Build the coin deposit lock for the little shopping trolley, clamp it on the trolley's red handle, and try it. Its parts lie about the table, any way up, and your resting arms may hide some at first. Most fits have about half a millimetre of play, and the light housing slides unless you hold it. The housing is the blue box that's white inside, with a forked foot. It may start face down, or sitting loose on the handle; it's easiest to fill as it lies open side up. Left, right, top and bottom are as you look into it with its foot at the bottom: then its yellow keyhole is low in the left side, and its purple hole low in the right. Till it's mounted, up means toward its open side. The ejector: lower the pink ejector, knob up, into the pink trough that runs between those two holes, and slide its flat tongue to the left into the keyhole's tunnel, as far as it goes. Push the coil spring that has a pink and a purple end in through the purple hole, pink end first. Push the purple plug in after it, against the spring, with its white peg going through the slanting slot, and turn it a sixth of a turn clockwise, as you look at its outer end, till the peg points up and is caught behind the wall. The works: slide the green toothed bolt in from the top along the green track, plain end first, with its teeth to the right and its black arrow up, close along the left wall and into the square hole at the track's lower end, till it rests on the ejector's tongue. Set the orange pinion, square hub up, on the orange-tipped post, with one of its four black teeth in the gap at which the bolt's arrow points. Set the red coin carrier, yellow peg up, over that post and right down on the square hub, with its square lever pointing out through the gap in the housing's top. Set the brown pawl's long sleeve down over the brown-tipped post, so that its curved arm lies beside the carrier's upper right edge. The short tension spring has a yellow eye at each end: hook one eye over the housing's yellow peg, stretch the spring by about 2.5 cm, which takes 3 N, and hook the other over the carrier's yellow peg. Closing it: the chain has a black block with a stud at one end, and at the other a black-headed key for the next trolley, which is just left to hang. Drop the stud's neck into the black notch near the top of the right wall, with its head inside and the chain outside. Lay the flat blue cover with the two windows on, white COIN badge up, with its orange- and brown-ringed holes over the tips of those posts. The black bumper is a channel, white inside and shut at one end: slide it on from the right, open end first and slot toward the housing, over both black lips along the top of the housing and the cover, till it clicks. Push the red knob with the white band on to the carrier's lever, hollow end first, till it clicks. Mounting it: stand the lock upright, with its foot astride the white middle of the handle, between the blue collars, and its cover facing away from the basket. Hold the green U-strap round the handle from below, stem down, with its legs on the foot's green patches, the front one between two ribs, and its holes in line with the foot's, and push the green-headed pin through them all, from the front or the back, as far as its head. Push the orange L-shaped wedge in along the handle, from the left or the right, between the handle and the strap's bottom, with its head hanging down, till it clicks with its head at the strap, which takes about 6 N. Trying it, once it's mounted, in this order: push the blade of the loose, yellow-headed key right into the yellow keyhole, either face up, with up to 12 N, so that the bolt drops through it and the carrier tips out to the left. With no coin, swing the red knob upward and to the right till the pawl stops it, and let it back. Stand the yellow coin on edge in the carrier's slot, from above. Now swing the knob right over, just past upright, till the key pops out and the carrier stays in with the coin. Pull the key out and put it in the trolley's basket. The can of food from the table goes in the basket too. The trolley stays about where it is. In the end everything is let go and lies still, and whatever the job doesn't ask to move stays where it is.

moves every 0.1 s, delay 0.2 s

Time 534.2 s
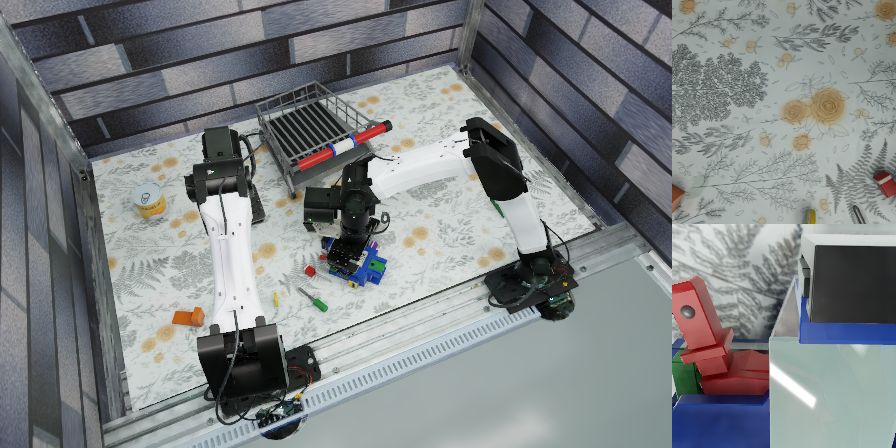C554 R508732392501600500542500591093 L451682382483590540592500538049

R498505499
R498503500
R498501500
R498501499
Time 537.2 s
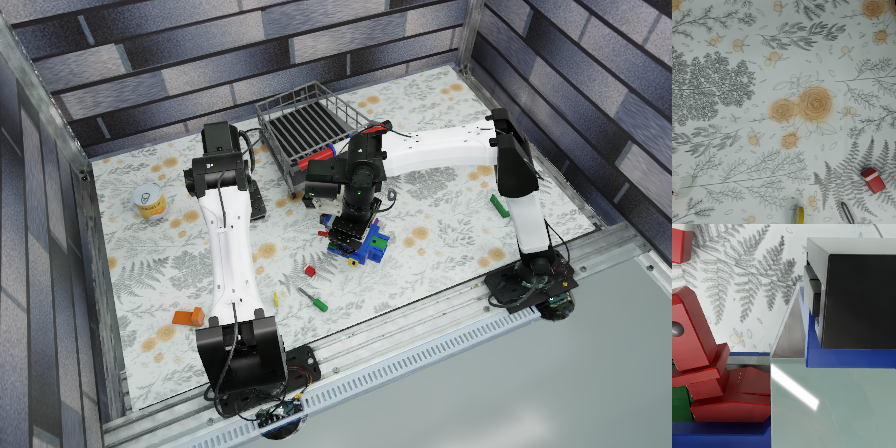C554 R507711395492599506541498591081 L453681387491591539593494536049

R484463522515499523490 L522489529504502483500
R481455524516500526490 L525491532503502481500
R478449527518500529490 L527492535503503479500
R480452524516501526490 L523491532503503482500
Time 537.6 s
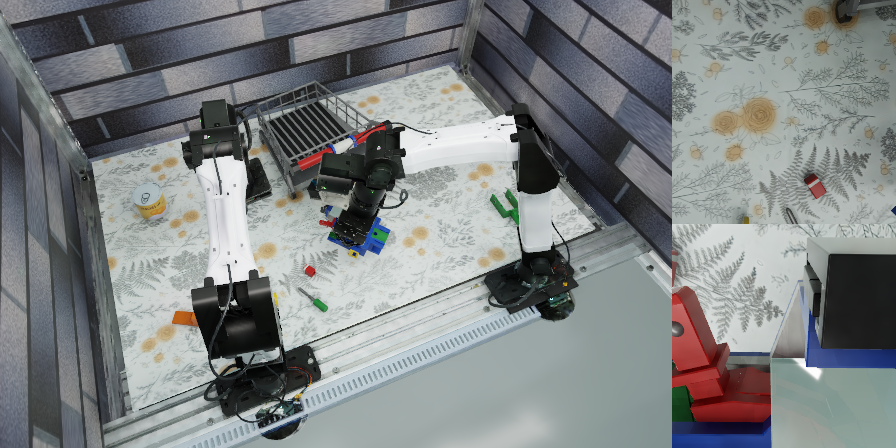C554 R507709399481597515540493592081 L459680395506592539591479535049

R480448526517502527490 L524493534503503481500
R478444528518503530490 L527493536503503479500
R481448525516503527490 L523492532504502482500
R482442528518504529490 L524494535503503481500
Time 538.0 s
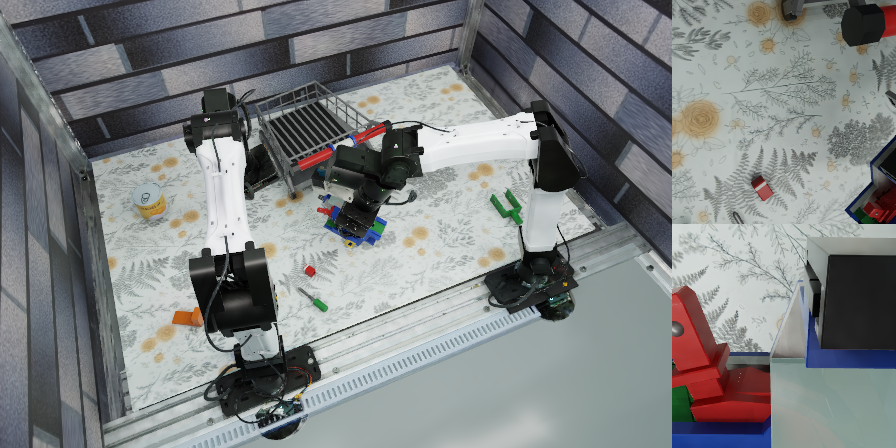C554 R505705403468591525540489591081 L465680404524590537587463533049

R481436531519505531490 L527494537502503479500
R483441527517505528490 L522493532503503482500
R484435528518507530490 L524496534502503480500
R484430530519508533490 L526497535502503478500
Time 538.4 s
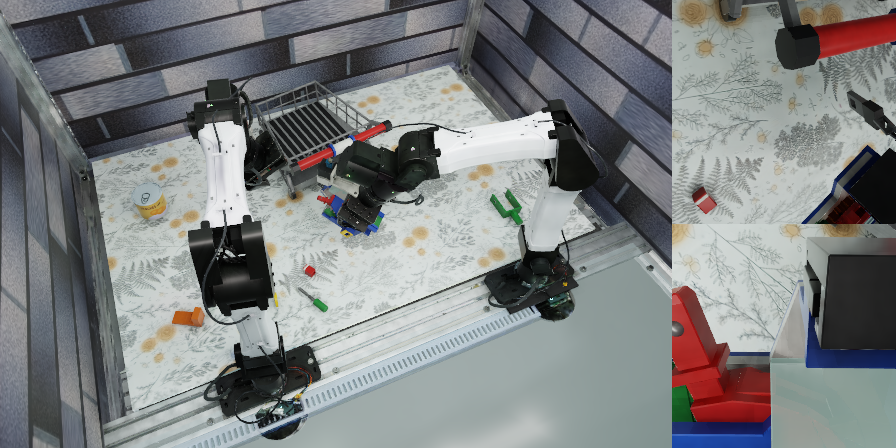C554 R505701407456583535542484589081 L471681413540585536580449533049

R486435527517508530490 L521495530502502482500
R489429529518509532490 L523499533501503480500
R489423531519510534490 L525499534501503478500
R491429527516509531490 L521496530502503482500
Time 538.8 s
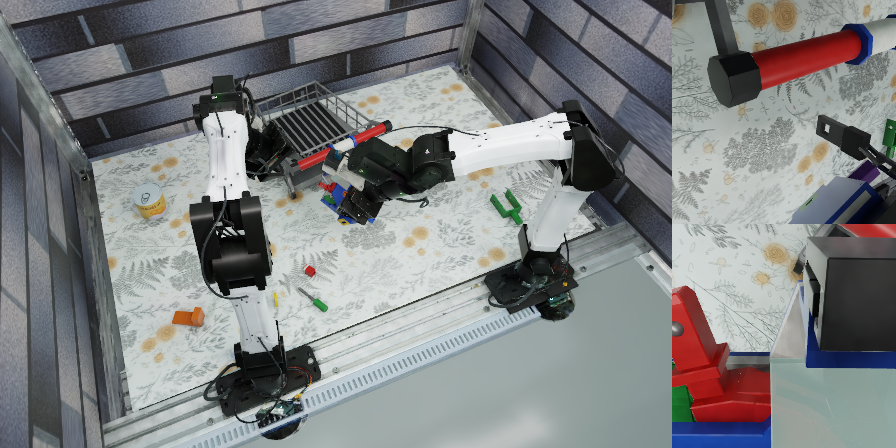C554 R503696411447572545547481586081 L477684420554578533570437533049

R491434522512508527490 L515495520503502487500
R494430524513510529490 L516498521502502486500
R499427527515512531490 L520504528502503482500
R501430525513511529490 L517506526501503484500
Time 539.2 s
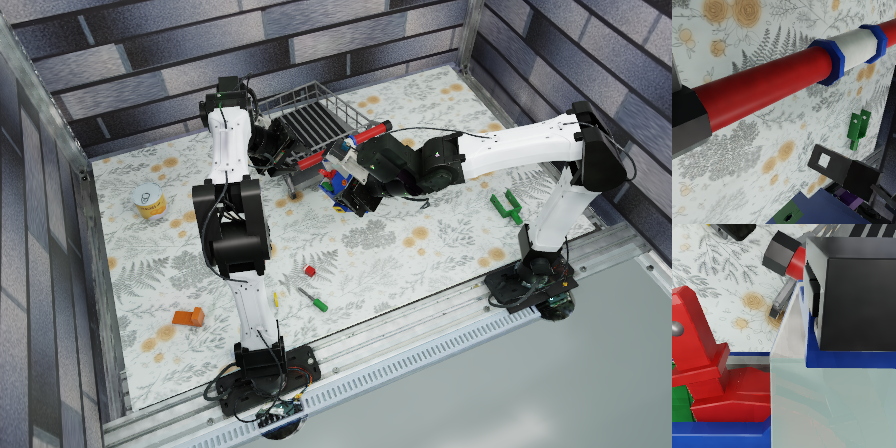C554 R502691415441561552551479583081 L482685426564570531562429533049

R499431523512510528490 L513506521501502487500
R502425525513512531490 L508496513503501492500
R502431522511511528490 L506491509504501494500
R508425526513513532490 L504493506503501495500
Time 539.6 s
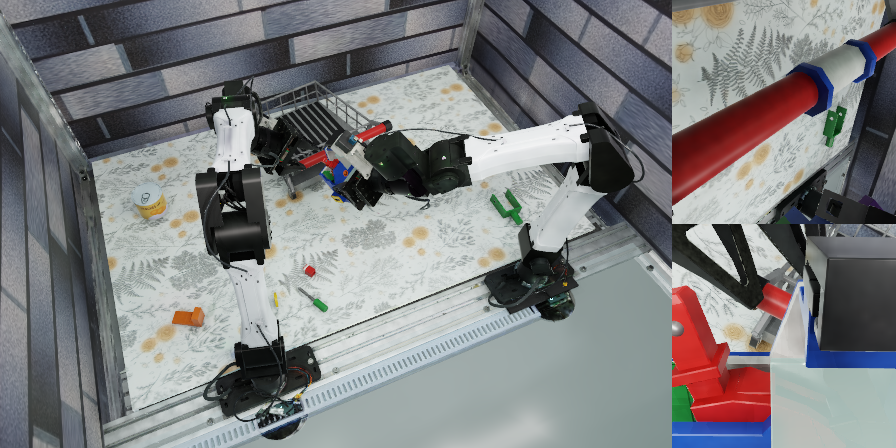C554 R503686418437551559557478579081 L485689432572563529554423534049

R506428523511512529490 L503494505502501496500
R512423525513514533490 L503495505502501497500
R509427521511512530490 L503495504502501497500
R515422524512515533490 L502496505502501497500
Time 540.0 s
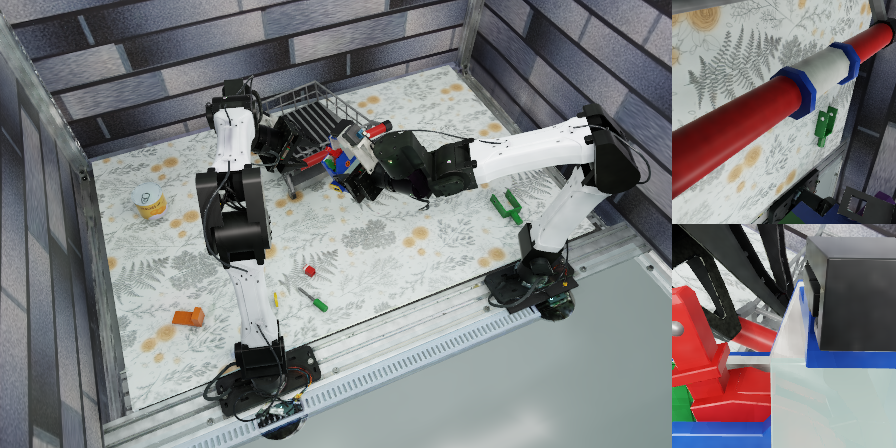C554 R504682421437541566563478574081 L486688432573561529553422533049

R513427521510513530490 L501497504
R519423523511515534490 L500499503
R518429520509513530490
R523425522510515534490
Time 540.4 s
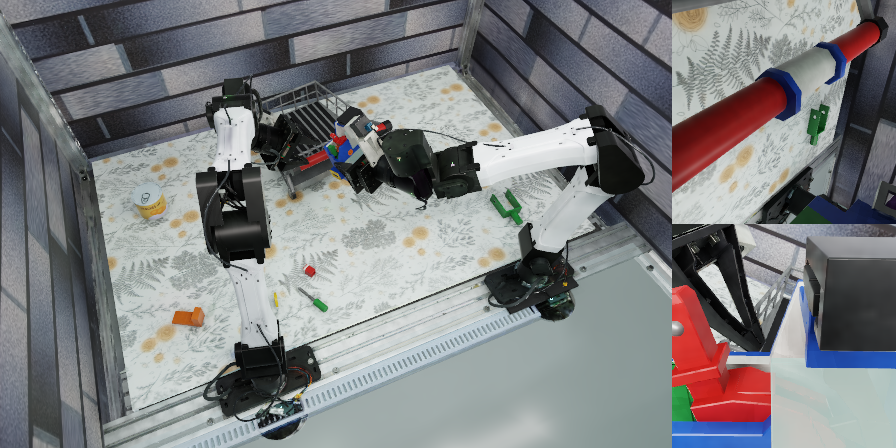C554 R505676425437529572570480569081 L486688433575559530551420532049

R520429518508513530490
R516432527508513530490
R510435536508512530490
R501441544507510527490
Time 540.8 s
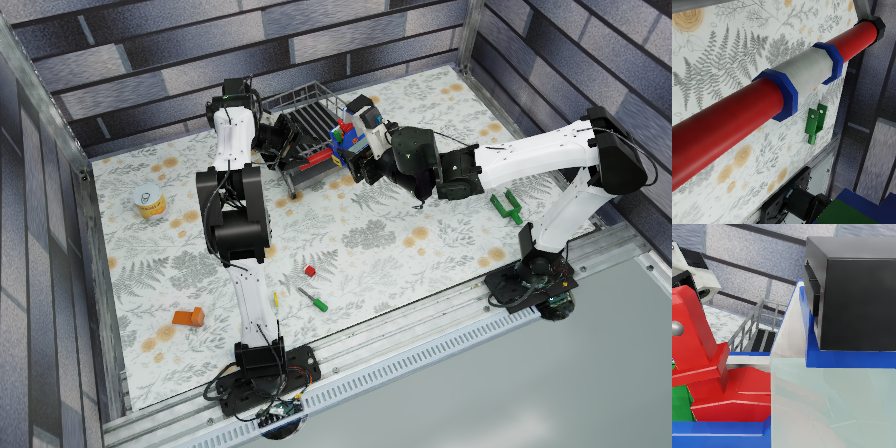C554 R507671428440518578577484562081 L486687433575559530550420531049

R491450545506507523490
R490451529505503520490
R487447523506500521490
R488444521507500522490
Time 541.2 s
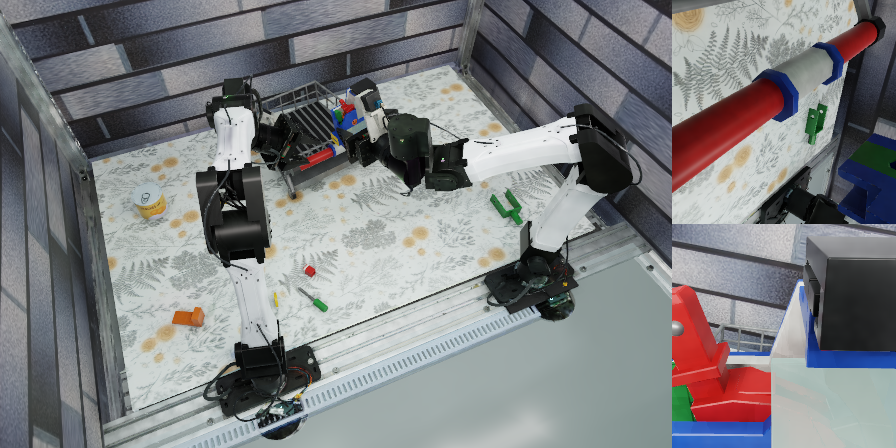C554 R506673442448515584583487554081 L486688433575559530550420531049

R488444521507500523490
R493450519507501521490
R497453513507501521490
R497453510507500521490
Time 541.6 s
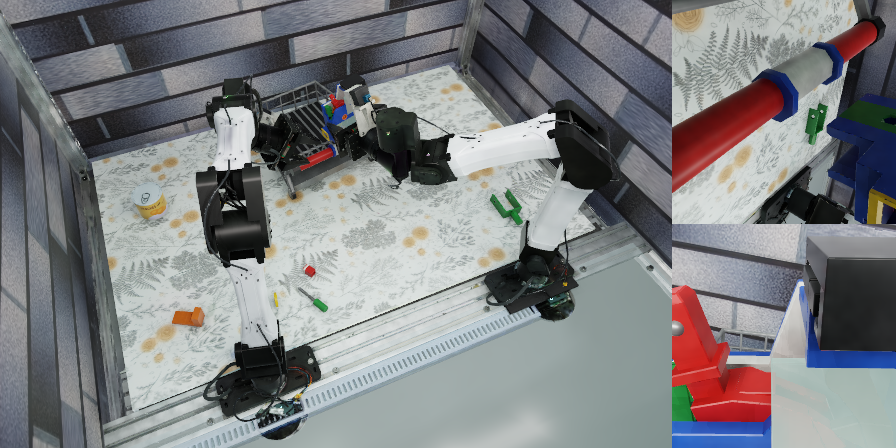C554 R502674447447515583583488555081 L486688433575559530551420531049

R499450508507500521490
R501452507507501520490
R502454507507502519490
R502458507507502519490
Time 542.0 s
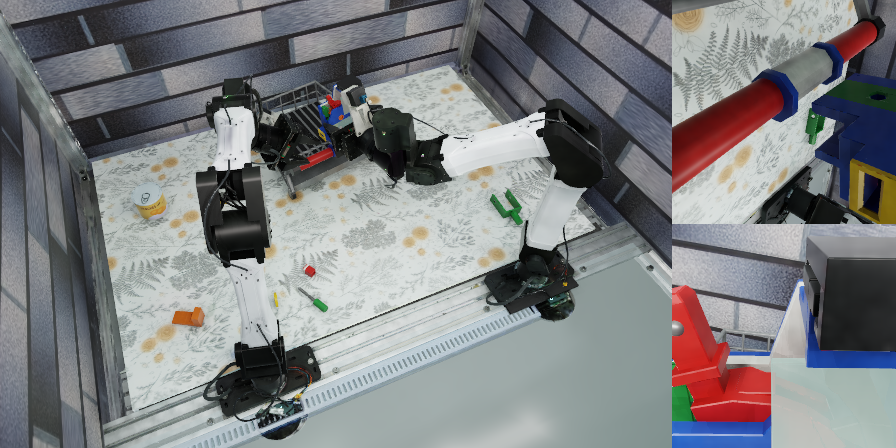C554 R501676448446514583582490556081 L486688433575559530551420531049

R502461507507502518490
R503463507507502518490
R504461507506501517490
R504457506506501517490
